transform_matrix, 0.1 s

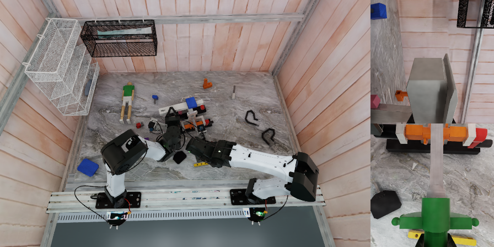R 192 -84 130, 54 11 -83, 25 -97 4, 20. L 383 56 152, 100 8 -1, 1 1 100, 24. Camera -148 -5 966, 49 0 -87, -2 -100 -1
right matrix: 0.801 0.250 0.544 0.192 0.230 -0.967 0.106 -0.084 0.552 0.040 -0.833 0.130; gripper: 0.020
left matrix: -0.077 0.011 0.997 0.383 0.997 0.010 0.077 0.056 -0.009 1.000 -0.012 0.152; gripper: 0.024

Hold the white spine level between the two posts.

right matrix: 0.807 0.256 0.533 0.190 0.236 -0.966 0.105 -0.088 0.541 0.041 -0.840 0.130; gripper: 0.000
left matrix: -0.078 0.013 0.997 0.383 0.997 0.013 0.078 0.056 -0.012 1.000 -0.014 0.152; gripper: 0.000
